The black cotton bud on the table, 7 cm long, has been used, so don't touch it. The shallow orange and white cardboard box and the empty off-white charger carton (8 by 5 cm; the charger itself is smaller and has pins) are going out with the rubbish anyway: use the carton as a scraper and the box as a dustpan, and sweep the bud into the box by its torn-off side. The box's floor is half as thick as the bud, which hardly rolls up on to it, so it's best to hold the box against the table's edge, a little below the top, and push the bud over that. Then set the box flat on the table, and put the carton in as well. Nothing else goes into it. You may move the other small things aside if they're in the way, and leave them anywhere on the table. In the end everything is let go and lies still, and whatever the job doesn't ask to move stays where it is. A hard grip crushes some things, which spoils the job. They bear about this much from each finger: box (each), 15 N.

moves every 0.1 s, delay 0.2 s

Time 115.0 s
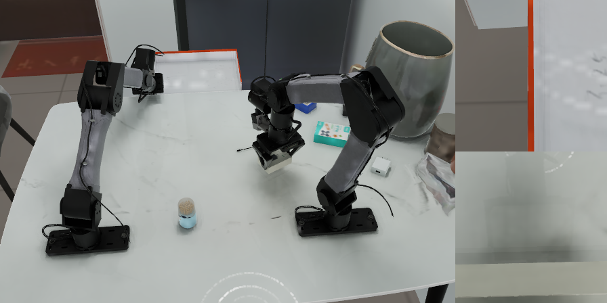C542 R527724484495599511587499550078 L429737593499564576600498504003

R475482535536510520500
R474483536536509521500
R473482538537510522500
R473482539537510523500
R471480539537510524500
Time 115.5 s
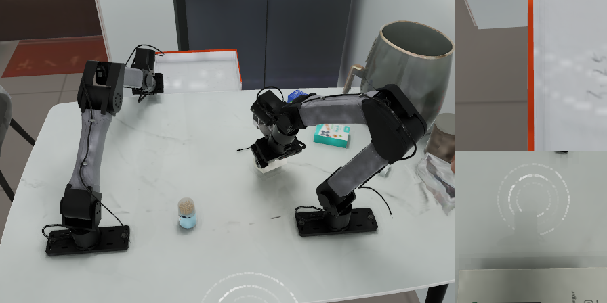C542 R523727488484590540590496544078 L429737593499564576600498504003

R474480536531508522500
R476480532526507520500
R480476527520506517500
R482473522516504514500
R484470518514504513500
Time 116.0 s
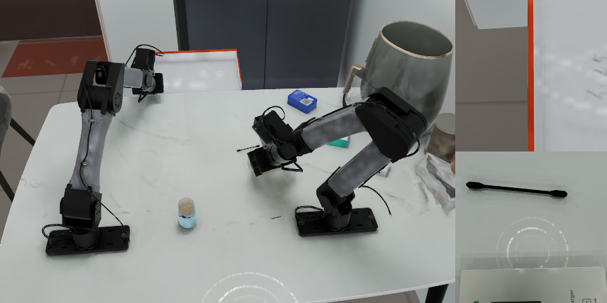C542 R520733494478576561592496539078 L429737593499564576600498504003

R486473515512503511500
R488475514511503510500
R489476513511503510500
R490478512510502509500
R491481509508502508500
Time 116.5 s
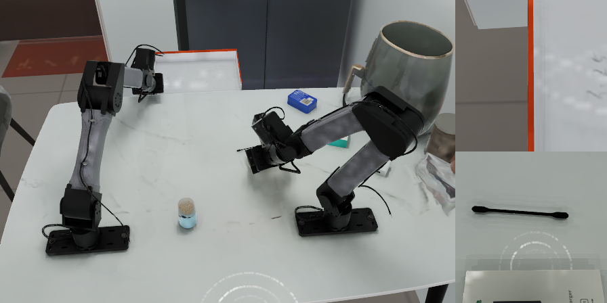C542 R518731496475572565593498537078 L429737593499564576600498504003

R494487506505501506500
R496494503502500503500
R499498501
hold
hold
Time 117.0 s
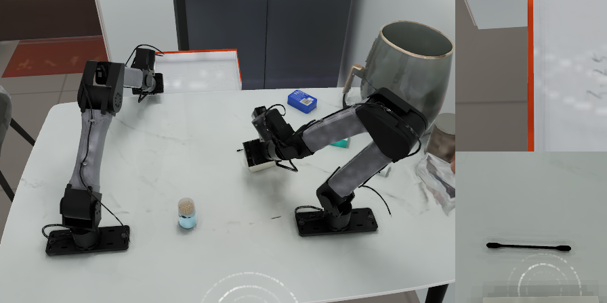C542 R516726499472564571594502535078 L429737593499564576600498504003

hold
R501501499494500497500
R501501499488499495500
R500499499478499492508
R499498499471498490508
R502504493463497486511
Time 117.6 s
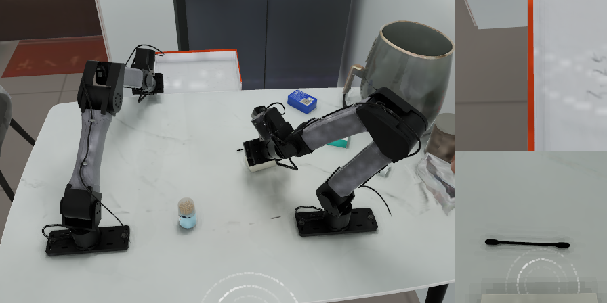C542 R516725499473567569594502535079 L429737593499564576600498504003

R506512485457496483507
R509519479453495482505
R511522476451495482500
R513523473451494482500
R513521471452494483500
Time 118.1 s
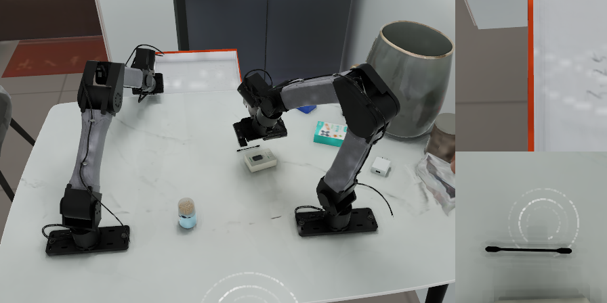C542 R514723505484591539595503532091 L429737593499564576600498504003

R512515471459494486500
R512510470465495489500
R512504471474496492500
R511501475481497495500
R509499479485498496500
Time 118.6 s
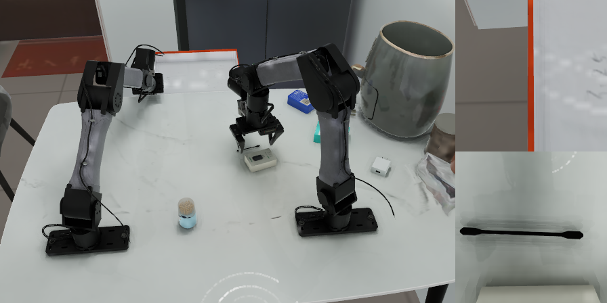C542 R514729504498600501594501534091 L429737593499564576600498504003

R508499483488498497500
R506499485489498498500
R506500486489498498500
R506500487491499498500
R506500489493499498500
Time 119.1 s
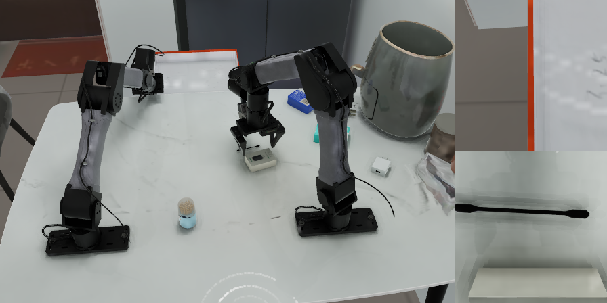C542 R515729501500600493594502535091 L429737593499564576600498504003

R505500490495499498500
R503500494497500498500
R502500497
hold
hold
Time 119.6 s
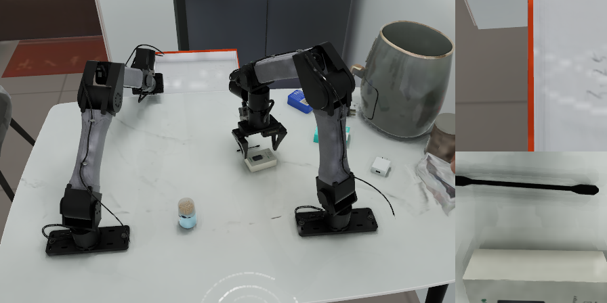C542 R517729498502599486593503536091 L429737593499564576600498504003

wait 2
R501506500499500499500
R502511499497500497500
R503516497495500496500
R503518496494500495500
R503516496495500496500
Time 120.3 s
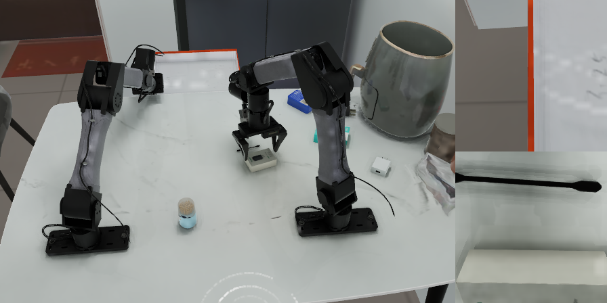C542 R517730497503599484593503536091 L429737593499564576600498504003

R503514497495500496500
R502509498497500497500
R501505499
R501501499
hold
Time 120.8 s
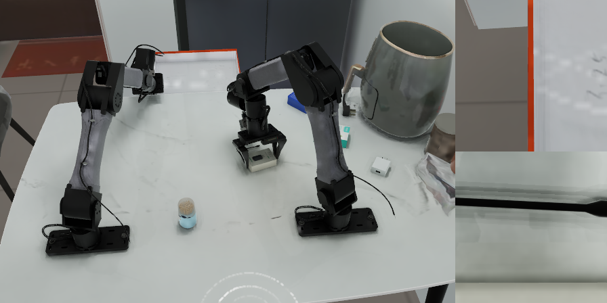C542 R518737496509597477593500536091 L429737593499564576600498504003

R501500499500500500485
R501500499500500500485
R501500499500500500491
hold
hold
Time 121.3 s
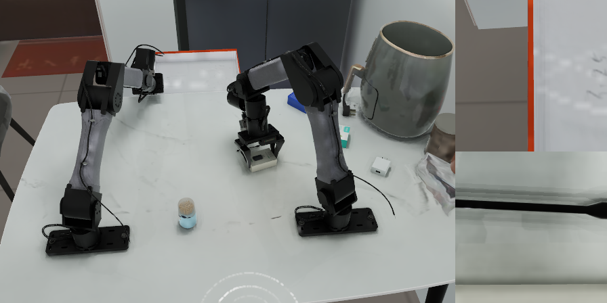C542 R518737496509597477593500536078 L429737593499564576600498504003

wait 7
R499490502505500503500
R496479505509500506500
R494471507521500510500
R491467511532501514500
R492472511540501516500
R488477516546502517500
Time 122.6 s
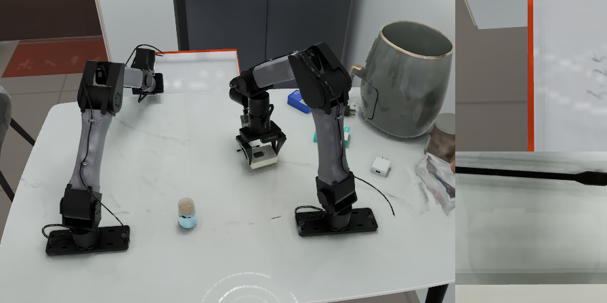C542 R519732495503599485593502536078 L429737593499564576600498504003

R484485522549502518500
R482487527551504520500
R480487532551504521500
R478483534551505523500
R476477536545505522500
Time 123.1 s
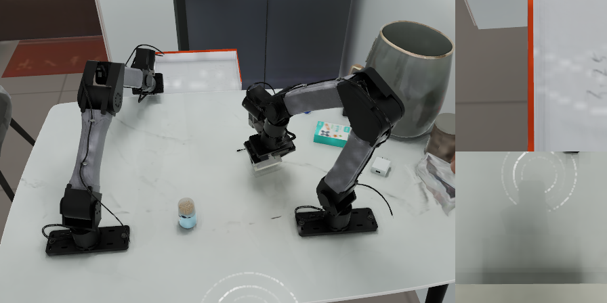C542 R521730490488595530592499540078 L429737593499564576600498504003

R476472534540505521500
R477467533531505519500
R481468527523505515500
R483468523517504513500
R485472518513503511500
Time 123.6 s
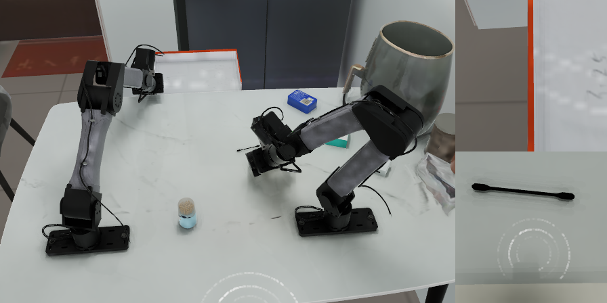C542 R519733494477575561592497539078 L429737593499564576600498504003

R488476514511502509500
R489478513510502508500
R490481511509502507500
R492486509507501506500
R494490506504501505500
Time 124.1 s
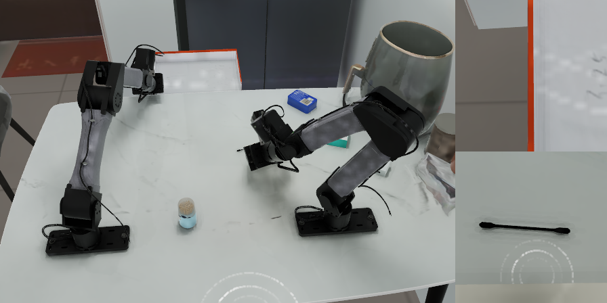C542 R517728498474569568593499537078 L429737593499564576600498504003

R496494504502501503500
R498497501
hold
hold
hold
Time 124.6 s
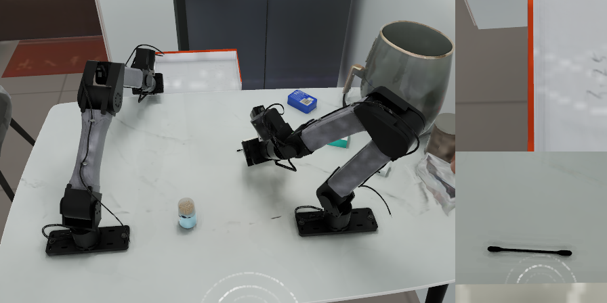C542 R515725500472564572593501536078 L429737593499564576600498504003

R495506508502499501500
R492512516504499501500
R490519520504499501500
R492522520504498501500
R492516520504498502500
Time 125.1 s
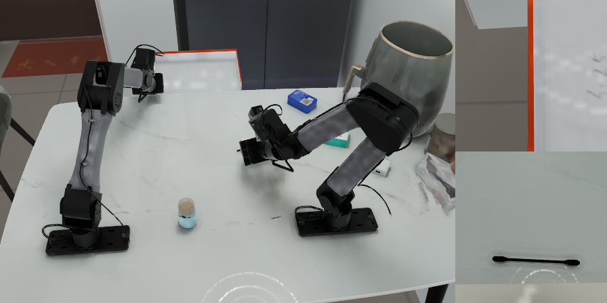C542 R513727502471563573593501536078 L429737593499564576600498504003

R490512520504497502500
R487507523503496502500
R486505526502496501500
R485506531500496500500
R483507533499495499500
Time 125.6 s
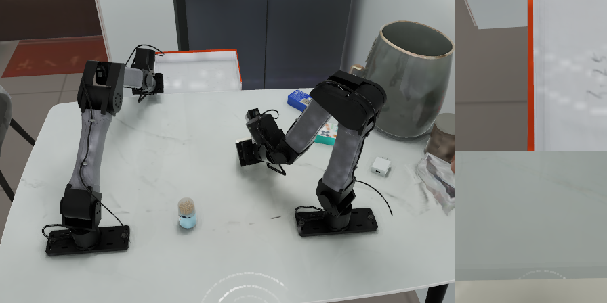C542 R511733510472559576594501534078 L429737593499564576600498504003

R481508539499495498500
R479508543500495498500
R477509548500496498500
R476510550500497499500
R477512551500497499500
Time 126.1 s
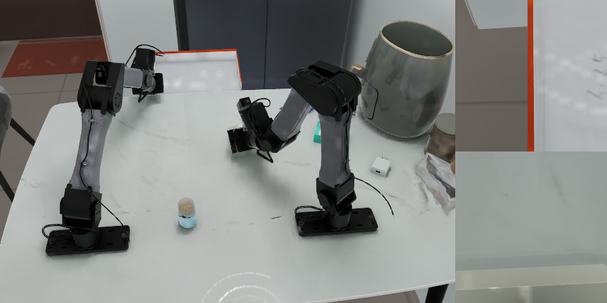C542 R505734525472557577594501533078 L429737593499564576600498504003

R479515552500497498500
R481517551500496497500
R482519551500496497500
R483522550499495497500
R483524550499495496500
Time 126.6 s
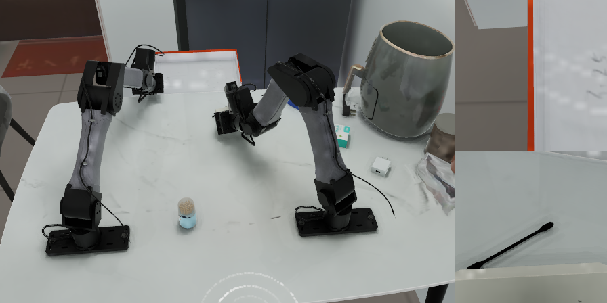C542 R495734548473552581595502531078 L429737593499564576600498504003

R484526549498495496500
R484528547498495496500
R486530545498495496500
R487531544499495496500
R488532543499495496500
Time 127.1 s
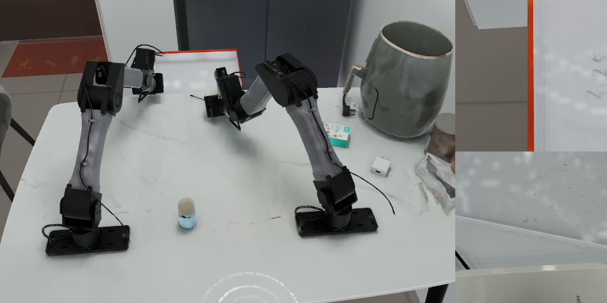C542 R486733570472544585595501531078 L429737593499564576600498504003

R489532542499496496500
R490530540499496496500
R490528539499496496500
R493517533499496496500
R495505528499496496500
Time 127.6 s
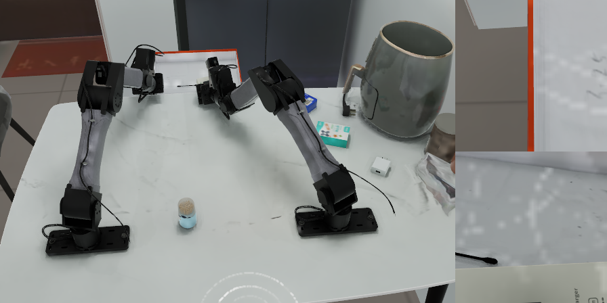C542 R479734590470535589595501531078 L429737593499564576600498504003

R500485513497496496500
R503469503497496497500
R514460484493496496500
R522440471492496496500
R534430455491496497500
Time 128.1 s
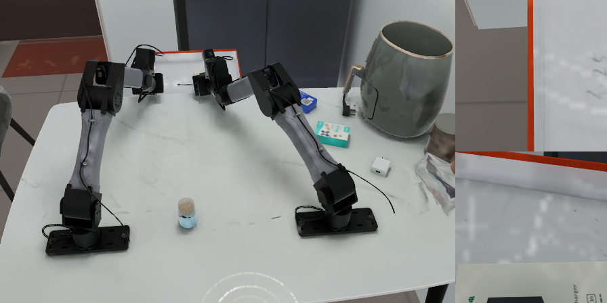C542 R477730596471536589595500531078 L429737593499564576600498504003

R542433446489497497500
R548451437485497495500
R551468433481498494500
R549480432479497493500
R547485432478497493500
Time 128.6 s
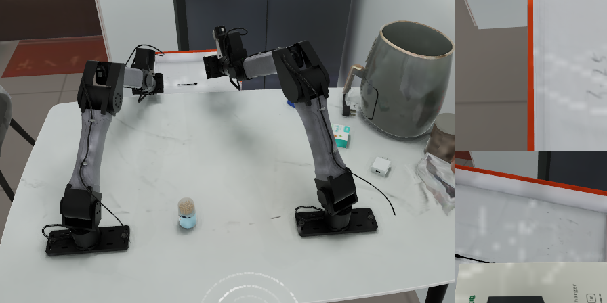C542 R489702577472545585595499532078 L429737593499564576600498504003

R539491444480497494500
R532498453482497495500
R520510469485498496500
R513520479487498496500
R507521487490498497500
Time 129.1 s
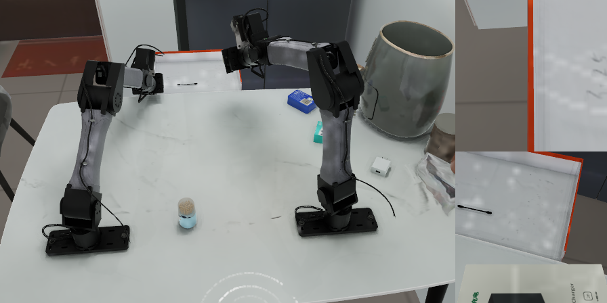C542 R504688558474558578595499532078 L429737593499564576600498504003

R505517490492498499500
R504513493494498500500
R504511493494498500500
R503508495496498500500
R502504497
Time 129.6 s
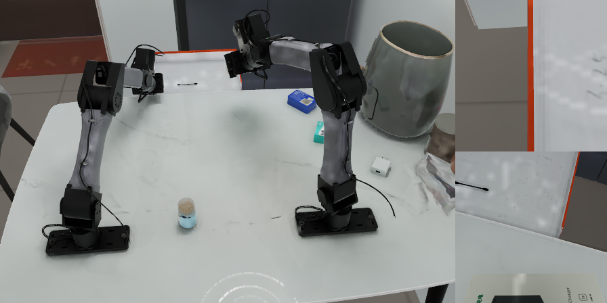C542 R505692554475564573594499533078 L429737593499564576600498504003

R501502498
hold
R500497500
R501496501
R501496501
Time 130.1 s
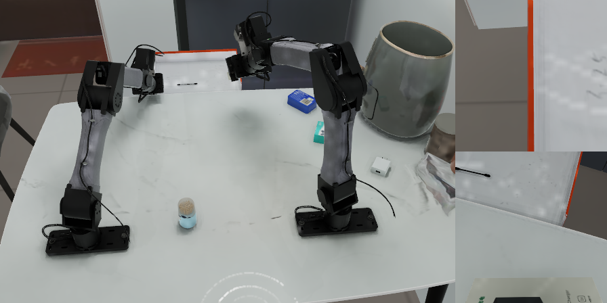C542 R506694553474566570594500534078 L429737593499564576600498504003

R501496501
R500497501
hold
hold
hold
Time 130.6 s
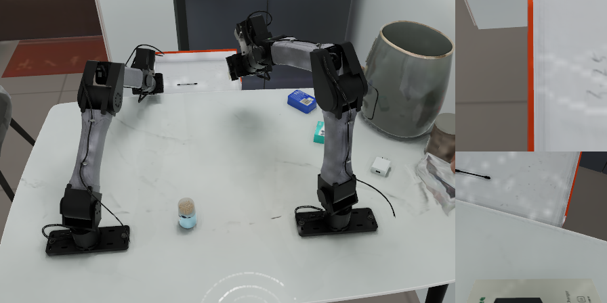C542 R506694553474566571594500534078 L429737593499564576600498504003

R500504493 L500500505
R500509485 L499500510
R500517473 L499499516
R498518467503501501500 L498499521
R494519462505501502500 L497485521
R493517462506502503500 L493471519504499499500
R496516464507504504500 L492454515505498499500
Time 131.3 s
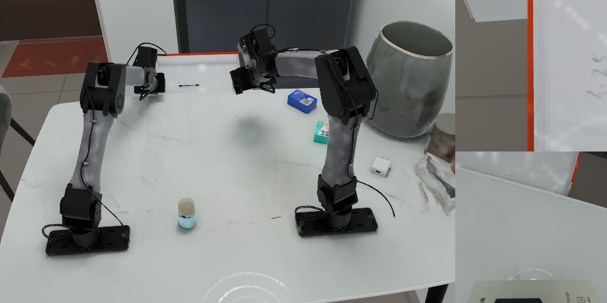C542 R509701542475569568593499536078 L431739594499568573600498503003

R497515466507505504500 L492444514506498498500
R497515467507505504500 L492444499506498498500
R497515469507505504500 L493443486506498498500
R498514471506506503500 L494442472507498497500
R499513472506506503500 L497444465508498497500
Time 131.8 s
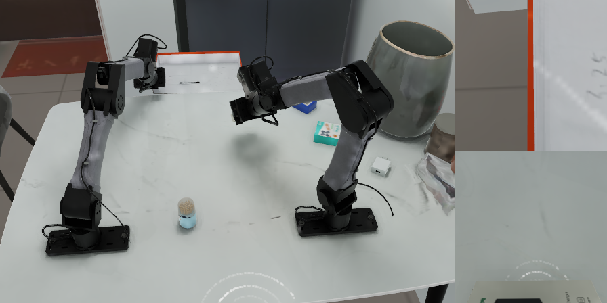C542 R508712523473568569593499537078 L431734593499572569600499502003

R499512474506506503500 L500452462510498497500
R501512475505506503500 L502457463512498497500
R501510480505506503500 L501461464514497497500
R501507484504506503500 L500461465516496497500
R501502493504506503500 L499463466516496497500
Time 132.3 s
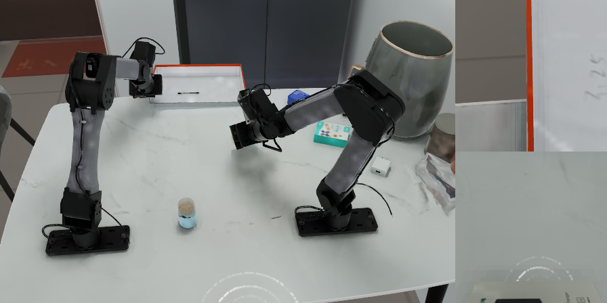C542 R508720509473566570593499537078 L432728569501577564600499500003

R501498500504505503500 L497466468516495498500
R501497503504505502500 L496470471515495498500
R500497503503504501500 L496474471514494498500
R501498502503504501500 L496478472513494498500
R500499502503503501500 L496481471512494499500
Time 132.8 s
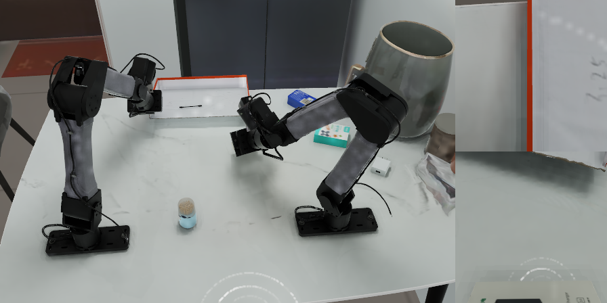C542 R508722506473565571594500535078 L435726547503575566600497499003

R500499501502502501500 L495486477513494499500
L494490483514494499500
L493496496515494499500
L492500505516494498500
R500502500 L493499513516494498500
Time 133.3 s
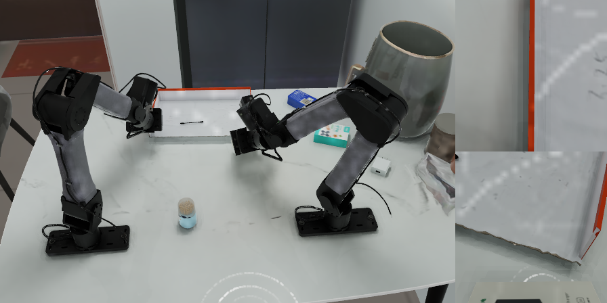C542 R508721506474562574594500533078 L436729529503574567600498498003

R500503500 L493499517515494498500
R500503500 L494500519513494499500
R500503499 L493501518512494499500
R500503499 L493497516510495499500
R500503499 L492497512508495499500
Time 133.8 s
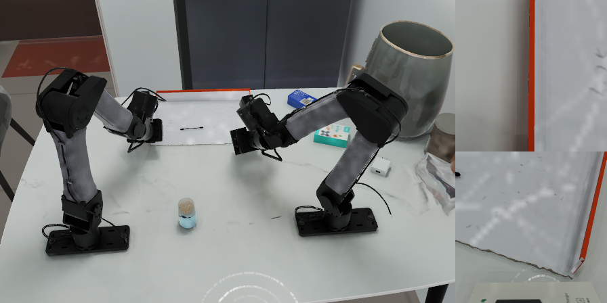C542 R508721506474562574595500532078 L436734528503569573600497499003

R500502500 L492497510506495500500
L491497509506495500500
L491497509505495500500
L491497508505495500500
L492497507504496500500
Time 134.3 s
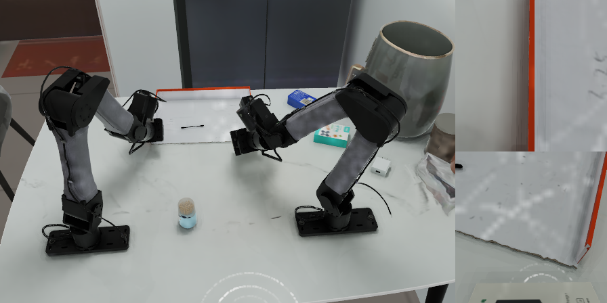C542 R508721506475562574595500532078 L436734530503566575600496499003

L494497505503497500500
L495497504503497500500
L496497503502498500500
L497497503
L498498502
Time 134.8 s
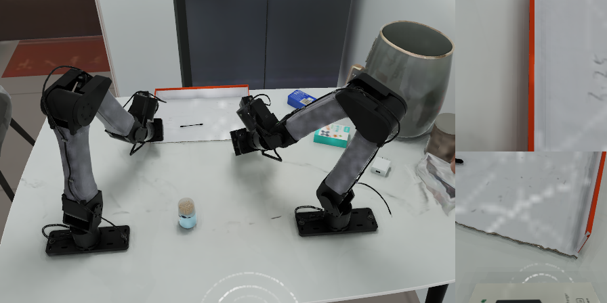C542 R508721506475562574595500532078 L436734531501563578600496501003

L499498502
L501498502
L501498501
L501498501
L501498501
L501498501
L501498501
L502498501
L502498501
L502498501
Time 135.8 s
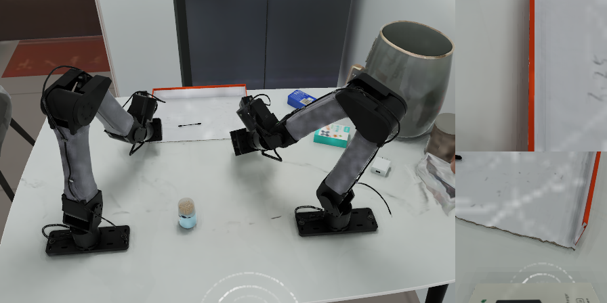C542 R508721506474563574594500533078 L434734531500563578600497503003

R494500506501501500500 L502498501
R487500513502502500500 L502498501
R476498524503504501500 L502498501
R466488536507506504500 L502498501
R461482543510508506500 L502498501
R462482544510509506500 L501498501
R467484544510510506500 L502498501
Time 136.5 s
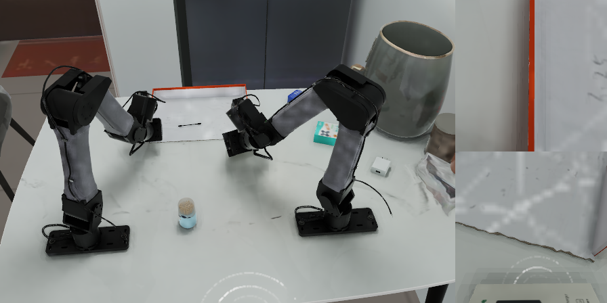C542 R502726512478566572595497532078 L434734531500563578600497503003

R471486544509510505500 L501498501
R478488544509510505500 L502498501
R484491544508510505500 L501498501
R490495541508509504500 L501498501
R494498539507509504500 L501498501
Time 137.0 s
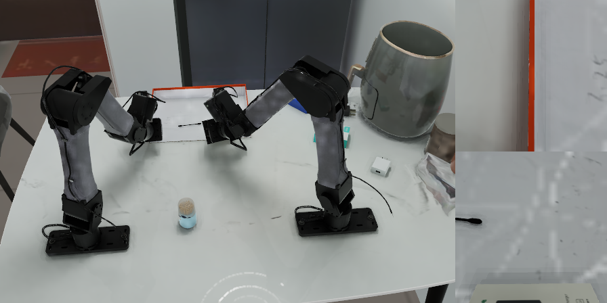C542 R489726526481560577596497527078 L434734531500563578600497503003

R496501529506507503500 L501498501
R498504521505506502500 L501498501
R500505515505505502500 L501498501
R501506513505504502500 L501498501
R501501512505504502500
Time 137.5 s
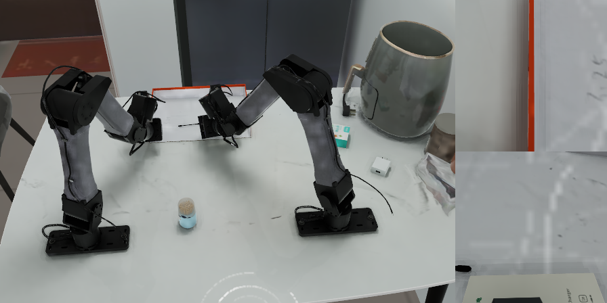C542 R486731535483558580598498521078 L434734531500563578600497503003

R502497511504504501500
R503494509504504501500 L501498501
R503494509504504501500 L501498501
R503494509504504501500
R504495508503504500500
